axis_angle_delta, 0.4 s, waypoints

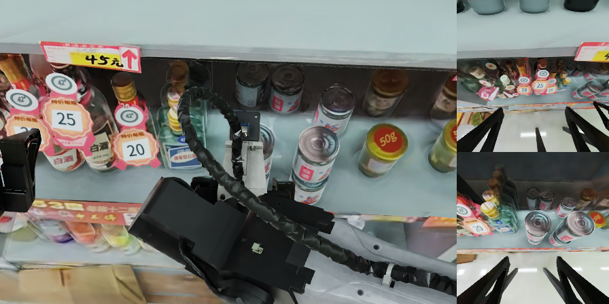R 213 -7 165, 74 -3 -67, -1 -100 3, 71. L 189 247 306, 84 -2 -54, -3 -100 -1, 93. Camera -34 0 718, 47 2 -88, 5 -100 0

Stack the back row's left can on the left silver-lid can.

right position: -0.1 -0.7 0.6; rotation: -0.02 -0.19 -0.98 1.0; gripper: 7.2
left position: 0.0 0.0 0.0
